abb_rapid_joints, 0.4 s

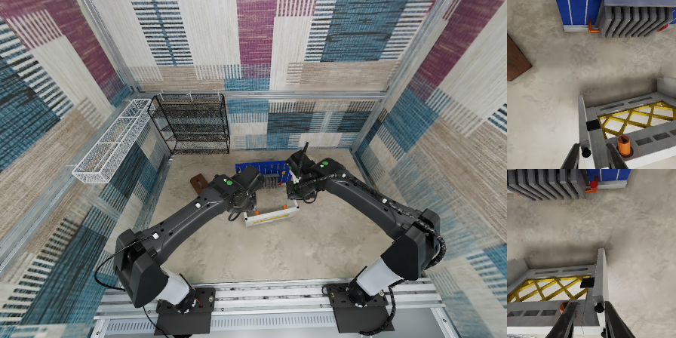R joints 33 97 89 -64 2 31, 318 -106 176, 26 13 -96, 5 -99 -13, 27. L joints -42 91 81 -62 -8 -41, 281 87 177, 33 -10 -94, -1 -99 11, 26. Camera -46 56 799, 63 -1 -77, -3 -100 -1
T_ROB_R: MoveAbsJ [33.1,96.6,88.5,-64.5,2.3,31.0], vmax, fine, tool0;
T_ROB_R: g_MoveTo 26.6;
T_ROB_L: MoveAbsJ [-41.6,91.0,81.5,-61.7,-8.5,-40.8], vmax, fine, tool0;
T_ROB_L: g_MoveTo 26.4;

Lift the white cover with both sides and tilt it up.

T_ROB_R: MoveAbsJ [29.3,101.3,92.5,-68.8,-13.6,27.0], vmax, fine, tool0;
T_ROB_R: g_MoveTo 26.8;
T_ROB_L: MoveAbsJ [-41.2,89.0,78.9,-63.1,-15.4,-42.9], vmax, fine, tool0;
T_ROB_L: g_MoveTo 27.2;
